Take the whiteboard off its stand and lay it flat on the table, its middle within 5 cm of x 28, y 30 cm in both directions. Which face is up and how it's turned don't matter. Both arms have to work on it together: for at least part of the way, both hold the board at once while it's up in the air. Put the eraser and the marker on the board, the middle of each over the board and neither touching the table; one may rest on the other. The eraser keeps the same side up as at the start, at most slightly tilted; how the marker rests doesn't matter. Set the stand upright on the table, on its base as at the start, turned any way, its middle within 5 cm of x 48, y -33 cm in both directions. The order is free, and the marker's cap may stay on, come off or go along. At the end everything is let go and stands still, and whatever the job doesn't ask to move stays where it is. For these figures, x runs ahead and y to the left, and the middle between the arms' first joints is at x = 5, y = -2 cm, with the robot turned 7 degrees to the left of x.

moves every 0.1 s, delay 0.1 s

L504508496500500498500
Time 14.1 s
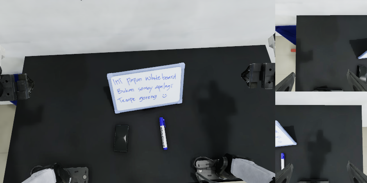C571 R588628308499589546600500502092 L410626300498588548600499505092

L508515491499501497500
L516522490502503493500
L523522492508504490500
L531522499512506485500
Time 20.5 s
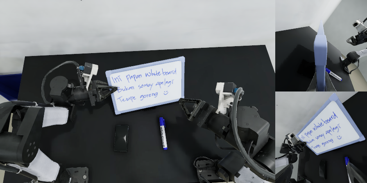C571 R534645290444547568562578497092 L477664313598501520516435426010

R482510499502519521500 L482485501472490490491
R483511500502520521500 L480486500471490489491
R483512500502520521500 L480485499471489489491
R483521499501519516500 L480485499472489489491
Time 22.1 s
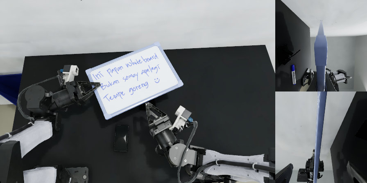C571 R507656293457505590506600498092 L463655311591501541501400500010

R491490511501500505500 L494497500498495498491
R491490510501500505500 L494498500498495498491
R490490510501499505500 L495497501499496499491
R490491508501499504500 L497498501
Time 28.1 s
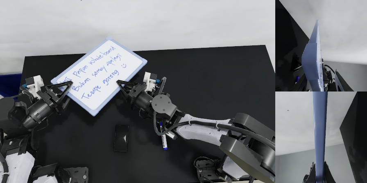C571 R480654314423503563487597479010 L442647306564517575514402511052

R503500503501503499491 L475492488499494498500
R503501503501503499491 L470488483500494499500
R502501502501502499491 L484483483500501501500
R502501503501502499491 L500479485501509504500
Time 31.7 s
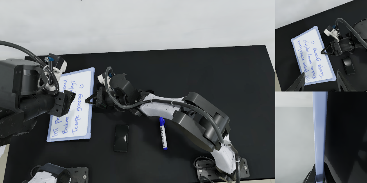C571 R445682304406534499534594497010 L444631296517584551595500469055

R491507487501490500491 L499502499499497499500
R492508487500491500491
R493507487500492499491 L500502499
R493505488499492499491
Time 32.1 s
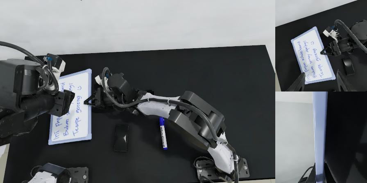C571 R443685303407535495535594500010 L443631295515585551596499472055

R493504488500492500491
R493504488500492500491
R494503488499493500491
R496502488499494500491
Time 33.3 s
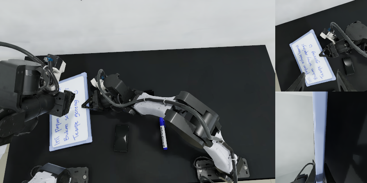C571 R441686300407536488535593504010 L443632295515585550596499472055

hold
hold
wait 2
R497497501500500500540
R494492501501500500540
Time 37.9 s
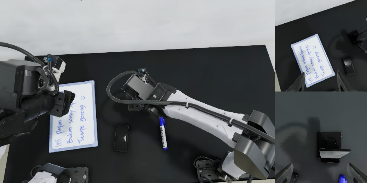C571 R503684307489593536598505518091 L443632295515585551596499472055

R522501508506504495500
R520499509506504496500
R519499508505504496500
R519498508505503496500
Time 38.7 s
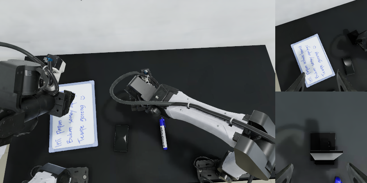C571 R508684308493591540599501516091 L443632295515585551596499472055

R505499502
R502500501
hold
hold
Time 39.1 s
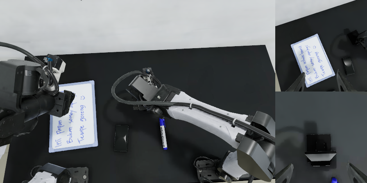C571 R509684309494591541599499515091 L443632295515585551596499472055

hold
R502515503498500499495 L500500500500500500537
R505529507497500497495 L500500500500500500537
R503532509497499497493 L500500500500500500517
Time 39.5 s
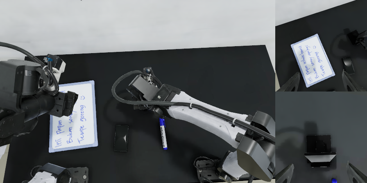C571 R509685311493590543599501514087 L443632295515585551596499472091

R499534507496498497493
R495525504497497498493
R493516502498496500493
R495513499498497500493
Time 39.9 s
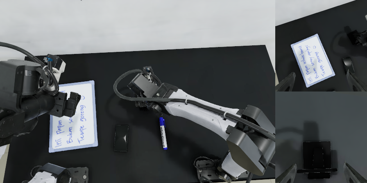C571 R509689314493590544599500515076 L443632295515585551596499472091

R497514496496498499493
R499514495496499498493
R498513495496499499493
R498513495496499499493
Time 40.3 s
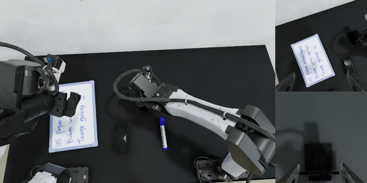C571 R508689315493589544599500516066 L443632295515585551596499472091

R498513495496499499493
R499512496496499499493
R499509497497499499493
R499504498498499500493
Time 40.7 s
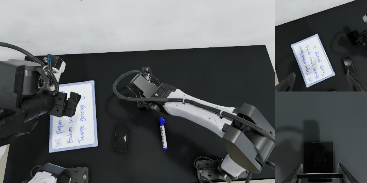C571 R508692314493591542599500516056 L443632295515585551596499472091

R499502499499500500493
R499502499499500500495
R499502499499500500495
R499502499499500500507
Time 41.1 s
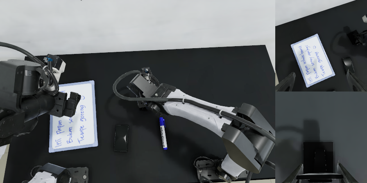C571 R508692314493591542599500516056 L443632295515585551596499472091

R499502499
R497493502501500501500
R494484504502500503500
R502474506502500502500
R510464509502501503500
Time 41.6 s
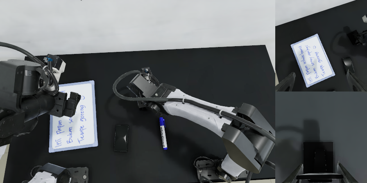C571 R509692313494591540599500517056 L443632295515585551596499472091

R521461513503502503500
R530458517505502503500
R533460519507502504500 L505506497498501501500
R537466517507502503500 L510512493496503501500
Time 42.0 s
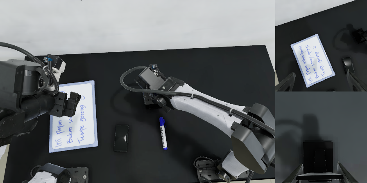C571 R518687316496593537599499513056 L444632295516585550596499472091

R540475513505501502500 L515521489494503502500
R540480512504500501500 L516527487493501503500
R538480513505499502500 L515529487492497503500
R536479514506498502500 L512529488493494503500
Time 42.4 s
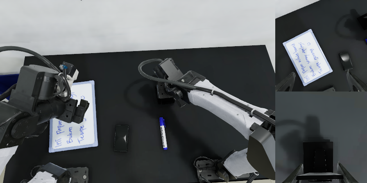C571 R532686319498593535600498510056 L450641290517590541594498465091

R535479515507498503500 L511529490493491504500
R534479516507497503500 L511530490493490504500
R535480515507497502500 L511530491493490504500
R534480515507497502500 L511532491492490505500
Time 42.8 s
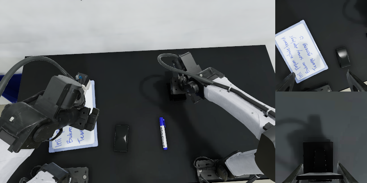C571 R545686323497593536600500508056 L456650285514593534595497468091

R534480515507497501500 L511533491492490505500
R534480515507496501500 L511533491492490505500
R535480515507496501500 L511533490492490505500
R535480515507496501500 L511532490493490505500
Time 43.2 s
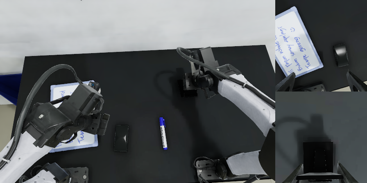C571 R558686327497594535600500508056 L461660281509596525596498473091

R534480516507496501500 L512532490493491505500
R533480517508496501500 L512532490493491506500
R533481518508496501500 L512533490493491506500
R533481519508496501500 L512533489493491505500
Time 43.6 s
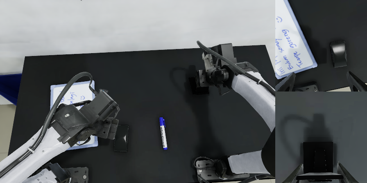C571 R571686330496594535600501508056 L467671277505598518597500477091

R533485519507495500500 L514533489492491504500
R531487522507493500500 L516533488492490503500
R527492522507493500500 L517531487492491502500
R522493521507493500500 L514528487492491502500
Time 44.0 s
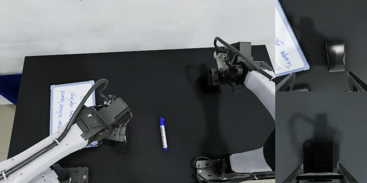C571 R583688332495594534600502510056 L472681275501599511599501483091

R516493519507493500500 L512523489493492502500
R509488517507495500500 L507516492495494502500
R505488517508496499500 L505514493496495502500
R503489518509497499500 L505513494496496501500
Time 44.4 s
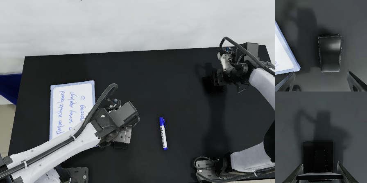C571 R586691333492594534599503514056 L476685272501600507599500488091

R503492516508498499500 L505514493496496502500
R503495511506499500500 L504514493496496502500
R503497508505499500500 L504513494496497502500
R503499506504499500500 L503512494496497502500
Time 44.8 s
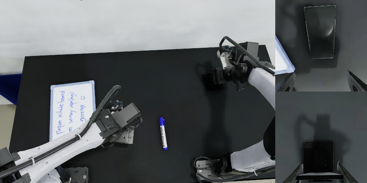C571 R587692336492592538599502516056 L478688271501600504600499491091

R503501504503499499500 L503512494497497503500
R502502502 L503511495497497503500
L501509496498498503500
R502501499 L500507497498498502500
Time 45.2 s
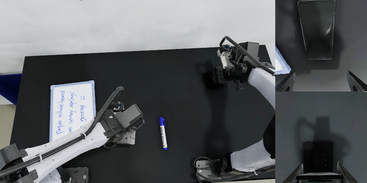C571 R587692338492591540599501516056 L479690270501600502600500492091

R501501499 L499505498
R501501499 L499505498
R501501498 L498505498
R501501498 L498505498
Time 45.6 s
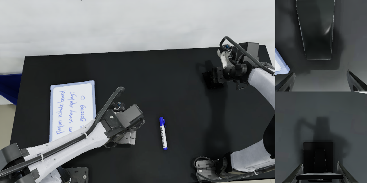C571 R587692338492591541599501517056 L479691270501600501600499492091

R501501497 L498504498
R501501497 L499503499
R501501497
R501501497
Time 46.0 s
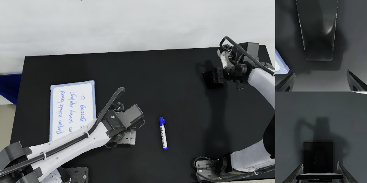C571 R587692338492591541599501517056 L479692270500600500600501493091

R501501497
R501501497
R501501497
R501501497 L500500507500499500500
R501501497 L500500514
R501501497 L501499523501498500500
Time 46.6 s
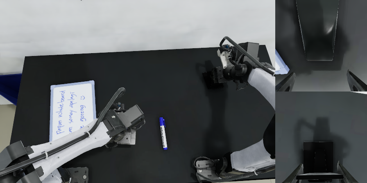C571 R587692338492591541599501517056 L478693270498600499600502494091

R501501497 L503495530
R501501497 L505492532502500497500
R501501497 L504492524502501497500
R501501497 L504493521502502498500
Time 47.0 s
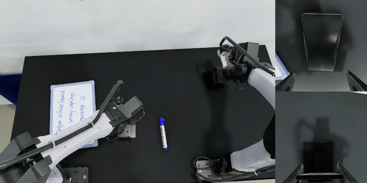C571 R587692338492591541599501517056 L478693277498600499600502497091

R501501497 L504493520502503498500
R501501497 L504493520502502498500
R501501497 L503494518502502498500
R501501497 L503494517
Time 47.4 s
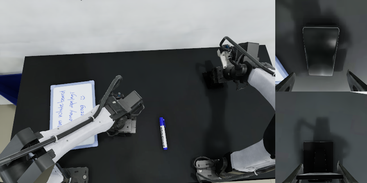C571 R587692338492591541599501517056 L479693280499600499600501496091

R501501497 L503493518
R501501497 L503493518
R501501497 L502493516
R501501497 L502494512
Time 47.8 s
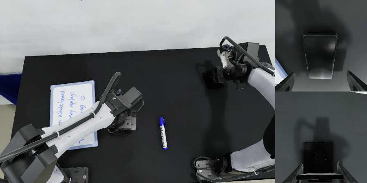C571 R587692338492591541599501517056 L479693283499600500600501496091

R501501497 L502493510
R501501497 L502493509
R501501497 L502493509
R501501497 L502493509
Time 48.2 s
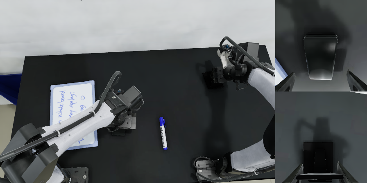C571 R587692338492591541599501517056 L479693284499600500600501495091

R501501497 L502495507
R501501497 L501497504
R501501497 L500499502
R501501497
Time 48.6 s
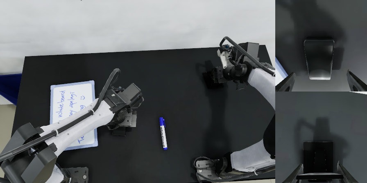C571 R587692338492591541599501517056 L480692285500600501600500495091

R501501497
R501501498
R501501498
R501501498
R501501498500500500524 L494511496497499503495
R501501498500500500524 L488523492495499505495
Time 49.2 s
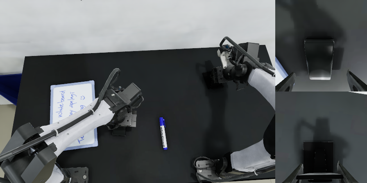C571 R587694337492591540599501517067 L479692286500600500600500495090

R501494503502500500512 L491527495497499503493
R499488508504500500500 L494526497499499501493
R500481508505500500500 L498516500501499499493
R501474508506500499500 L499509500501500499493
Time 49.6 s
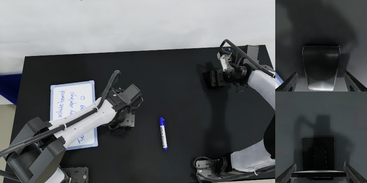C571 R588695335492592538599502516079 L479698287500600500600500496080

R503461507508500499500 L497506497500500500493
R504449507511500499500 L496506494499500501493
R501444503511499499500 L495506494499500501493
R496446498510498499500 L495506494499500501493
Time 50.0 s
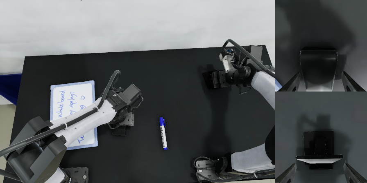C571 R589689331492593537599502515079 L480698287501600501600499496070

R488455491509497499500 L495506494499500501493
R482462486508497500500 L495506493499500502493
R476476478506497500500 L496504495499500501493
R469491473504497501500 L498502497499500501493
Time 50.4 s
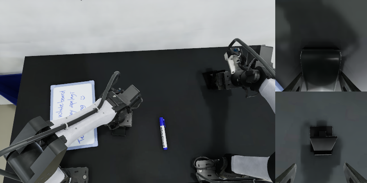C571 R585679324492591541598501517079 L479700286500600500600500496059

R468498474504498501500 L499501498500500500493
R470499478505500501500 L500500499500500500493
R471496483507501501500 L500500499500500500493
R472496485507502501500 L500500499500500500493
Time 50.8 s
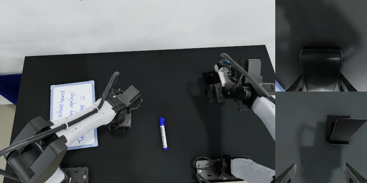C571 R575682313489591540598502522079 L479700286500600500600500496054

R473497485507503501500 L502493503501500499495
R473497485508503501500 L505485506503500497507
R473497485508504501500 L501474511504498497500
R473497485508504501500 L497463516505497496500
